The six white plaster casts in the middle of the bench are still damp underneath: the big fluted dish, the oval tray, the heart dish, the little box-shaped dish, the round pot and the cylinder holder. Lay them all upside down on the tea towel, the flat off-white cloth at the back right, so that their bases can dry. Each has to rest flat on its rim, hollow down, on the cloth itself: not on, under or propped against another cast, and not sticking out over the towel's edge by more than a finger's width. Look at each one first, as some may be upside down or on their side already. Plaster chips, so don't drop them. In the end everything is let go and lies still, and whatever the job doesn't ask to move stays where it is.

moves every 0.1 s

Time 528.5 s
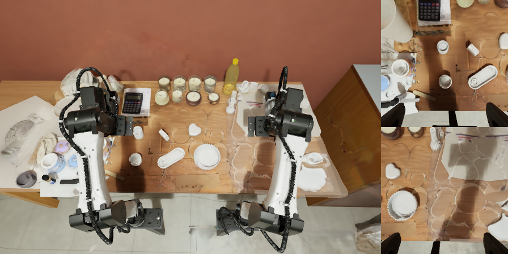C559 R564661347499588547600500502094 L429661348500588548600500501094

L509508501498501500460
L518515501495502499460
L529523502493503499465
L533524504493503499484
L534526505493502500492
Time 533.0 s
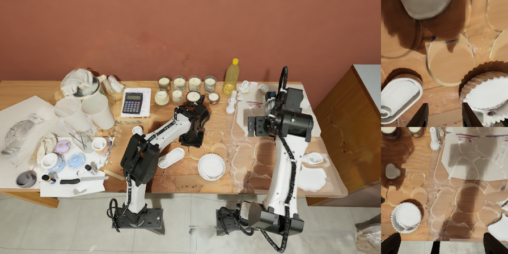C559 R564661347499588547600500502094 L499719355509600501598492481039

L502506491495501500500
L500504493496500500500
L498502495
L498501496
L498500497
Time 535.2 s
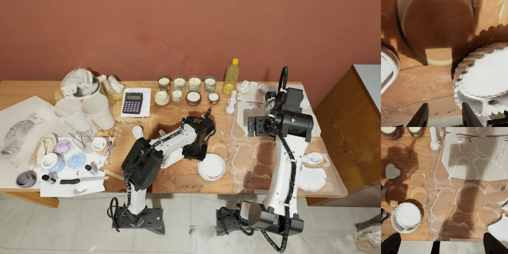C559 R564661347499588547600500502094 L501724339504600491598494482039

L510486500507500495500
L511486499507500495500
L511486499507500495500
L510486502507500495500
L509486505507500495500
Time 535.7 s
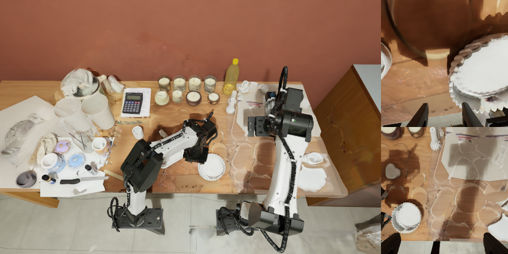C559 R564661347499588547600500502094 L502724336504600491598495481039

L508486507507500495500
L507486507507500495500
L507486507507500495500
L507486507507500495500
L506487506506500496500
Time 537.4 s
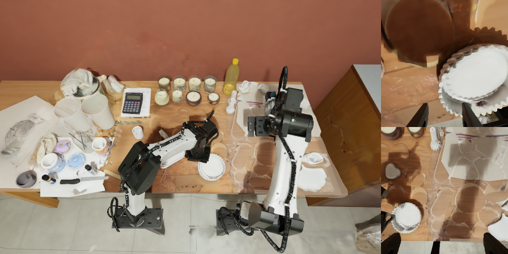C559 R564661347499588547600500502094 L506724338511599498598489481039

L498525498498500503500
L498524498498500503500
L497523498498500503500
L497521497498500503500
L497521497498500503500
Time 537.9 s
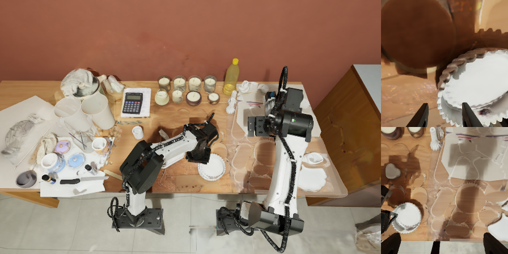C559 R564661347499588547600500502094 L507728339512599499598488481039

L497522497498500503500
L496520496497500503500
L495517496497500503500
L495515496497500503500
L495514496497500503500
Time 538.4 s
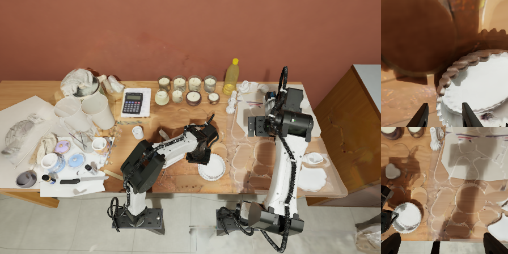C559 R564661347499588547600500502094 L507730339512599499598488481039

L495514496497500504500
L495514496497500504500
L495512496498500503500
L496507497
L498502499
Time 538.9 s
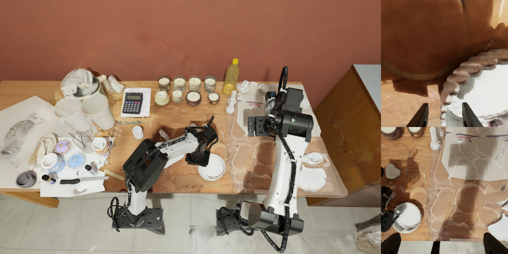C559 R564661347499588547600500502094 L506733337509600497598491481039

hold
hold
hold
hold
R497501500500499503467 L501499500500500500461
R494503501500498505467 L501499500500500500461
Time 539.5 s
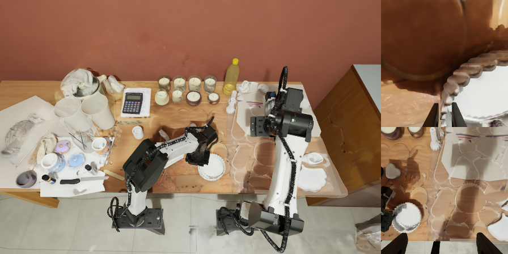C559 R564661347498588547600501502070 L506733338509600497598491481011

R487506501500496510483 L501499500500500500485
R482508501499494515500 L501499500499500500493
R479509501499493518500 L501488501500500498493
R478508502500492519500 L501478502500500497493
R476509501500491520500 L501466507503501491493
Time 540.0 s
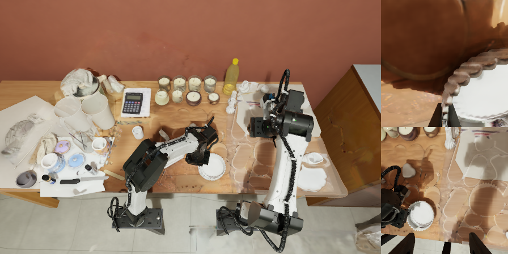C559 R559664347482587546598516507062 L505733337508600497598491481007

R475508501500490520500 L501454512506501484493
R475506501501490520500 L502447519510502477493
R475505501501490520500 L502445523511502473493
R476505501501490520500 L503454526511504472493
R476504501501490521500 L507460529511506471493
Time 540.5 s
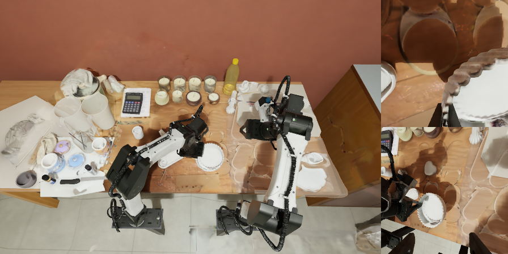C559 R551667347460581543592537514062 L502721344527596506595475482007

R475505502501490521500 L509462532512507470493
R474505502502490521500 L511459534514507469493
R474505503502491521500 L513454536516507468493
R475504504503491520500 L514452534517508468493
R481501504503493516500 L514456526515508473493
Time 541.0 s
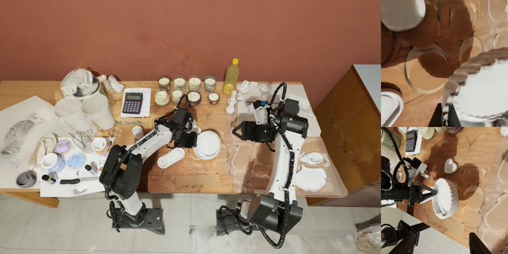C559 R543671347441571538580556520062 L501716356550586512586453480007

R481502505503494514500 L514456521514508475493
R480503506503494512500 L514456517514507477493
R480505505502495512500 L512457516514507478493
R480503505502496511500 L510458515514506480493
R482501504501497510500 L510459514513506481493
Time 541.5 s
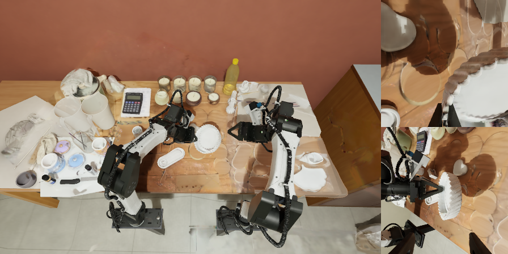C559 R539675349433565537574563524062 L502712361562577515578442477007

R484500504501497508500 L509459512513506483493
R485499503501498507500 L509460511513506483493
R486501503501498506500 L508460510513506484493
R486502502500499505500 L507460510513505484493
R488499501501499505500 L507461509512505485493
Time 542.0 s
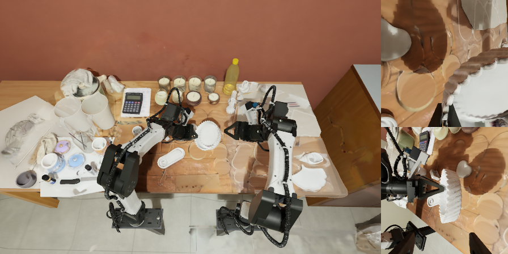C559 R536677351431563536572564525062 L503709363568572517573437475007

R490497500501499505500 L507463507512505487493
R493496498501499504500 L507465505511505488493
R493495497501499504500 L507466504511505489493
R492495496501498504500 L506466504511505489493
R492495496501498504500 L506467504510505489493
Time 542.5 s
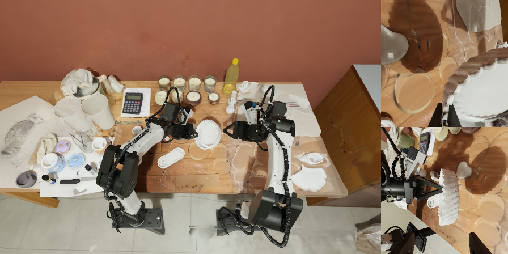C559 R535677352431562536572565525062 L503707364571568518571435472007

R493495496501498504500 L506470504510504491493
R495495497501499503500 L506479503507504493493
R497497498 L505490501503503496493
L502498500
hold
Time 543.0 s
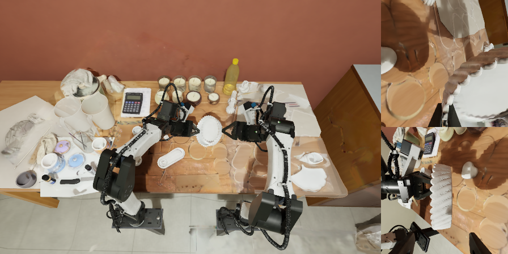C559 R533676351428560536569567526062 L505700365576561520564432465007

L500501502
L500502502
L500502502
L500502501
L500502501
L500502501
L500501501
L500501502
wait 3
L500502501
L499502500
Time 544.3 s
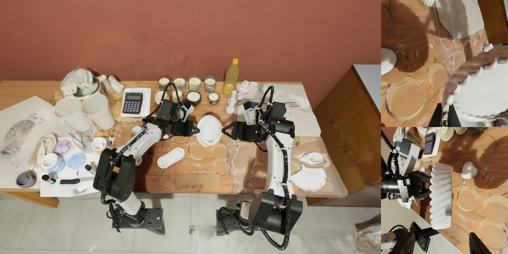C559 R533676351428560536569567526062 L505699365577561520564432465007

L499502500
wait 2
R493505503
R487510506
R488509506
R491507509502502498500
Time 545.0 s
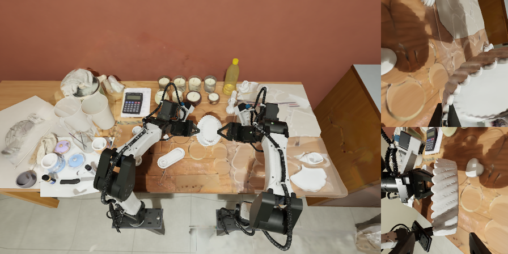C559 R529679351427559533567569527062 L505700365577561520564432465007

R494505510503503497500
R493507510502503497500
R497505509502503497500
R499505509502503497500
R499505509502503497500
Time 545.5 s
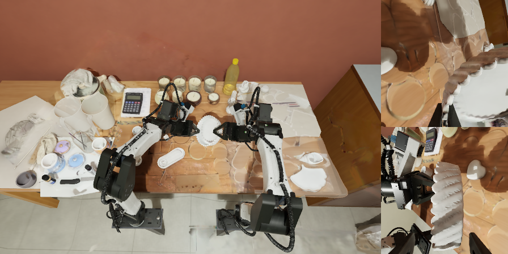C559 R525681353427559534568568527062 L505700365576562520564432465007

R498505508502503497500
R499504508502503498500
R500503508502503498500
R500503507502503497500
R501502506502502497500
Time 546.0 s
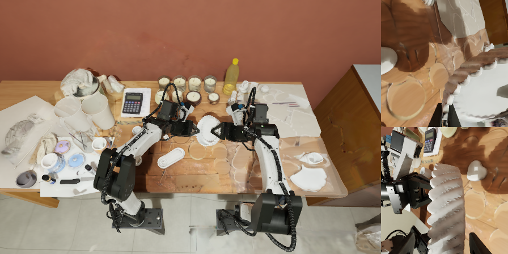C559 R523683354427559535568568526062 L505700365576562520564432465007

R502501505502502497500
R504500505502502497500
R504500504502502497500
R504500504502502498500
R504500504502502498500
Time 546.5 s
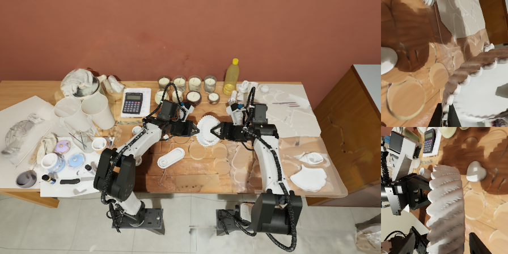C559 R523683355428559535569568526062 L505700365576562520564432465007

R503500503
R502500502
R502500501
hold
hold
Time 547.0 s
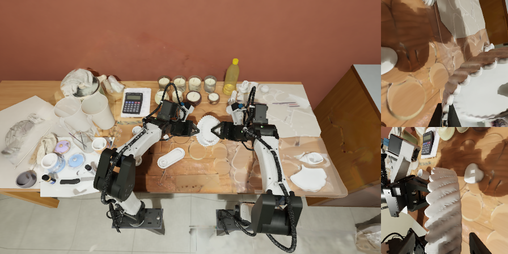C559 R524683356429560537570566526062 L505700365576562520564432465007

hold
R500500500500500500460
R500500500500500500460
R500500500500500500476
R499499500500499500487
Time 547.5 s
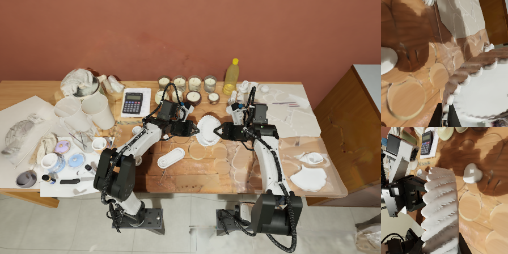C559 R524683356430561537571566526031 L505700365576562520564432465007

R499499500500499500487
R499499500500499500487
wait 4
L500500500500500500532
L500500500500500500532
L500501499500500500522
R499498501 L500503498
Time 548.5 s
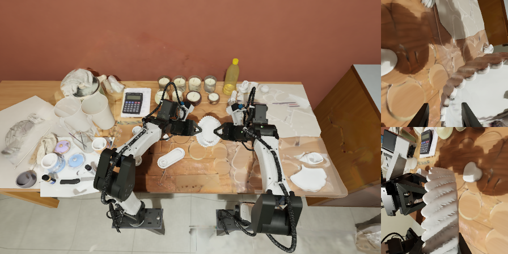C559 R524684355430561537571566525031 L505699366576561521564432465038

R499498501 L500503498
R499498501 L500503498
R507500506501500498490 L491499495500501502500
R515503510502500496490 L483495492500502503500
R523505514503500489490 L475494488500507510500
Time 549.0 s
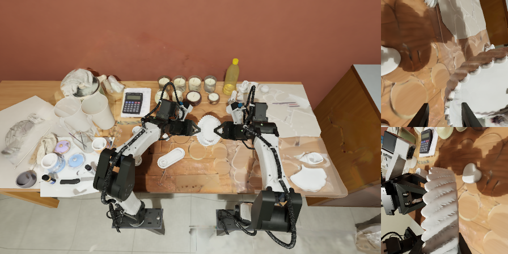C559 R525684357431562536572564527031 L503700366575563520566433466038

R529507515504501482490 L473492483500511515500
R535506518505501477490 L474492480502516520500
R539507520505501474490 L472502475500517523500
R545509523504502474490 L468514472498517526500
R548511523503502475490 L466521472496516526500
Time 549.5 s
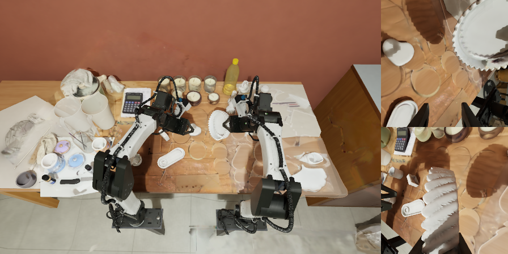C559 R537685365448576540585541532031 L495694363565575514570448451038

R541510517502502479490 L471523476495513523500
R541510517502502480490 L472523478495512521540
R542509519502502481490 L473521479496512521540
R544508522503502481490 L474519480496512520529
R547508524503502481490 L474518480496512520510
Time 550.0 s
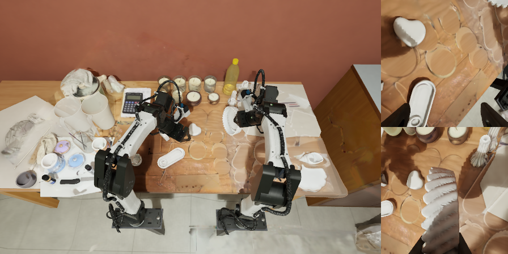C559 R550688373466584542592521533031 L488699359549587507572464441084

R548508525503502481490 L475519480496512520505
R549507527504502480490 L475520479496513521500
R538505519503502485490 L480516482496510516500
R538505520504502485490 L481517481496510517500
R541503525505502484490 L481519480495511518500
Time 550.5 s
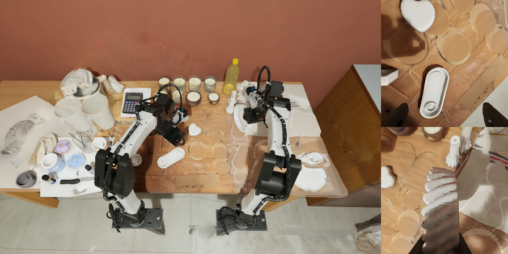C559 R562691380480589542594505534031 L482702357535593506572477434086

R548503531506503482490 L480523477495513520500
R541502526506503485490 L483521478494510516500
R542502525506503485490 L482523477493510517500
R543501527506503484490 L480524476493511519500
R550502533507503482490 L479527475492512521500
